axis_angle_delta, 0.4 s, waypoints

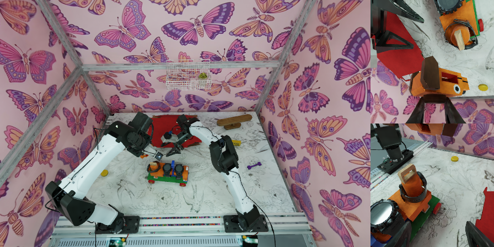R 338 88 133, -43 80 -41, 88 47 -1, 69. L 286 171 252, 35 -1 -94, -79 53 -30, 27. Camera -107 -27 906, 63 0 -77, -1 -100 -1

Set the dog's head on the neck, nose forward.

right position: 0.0 0.0 0.0; gripper: 7.0
left position: -3.8 -2.4 -0.6; rotation: 0.71 -0.16 -0.69 36.3; gripper: 2.0
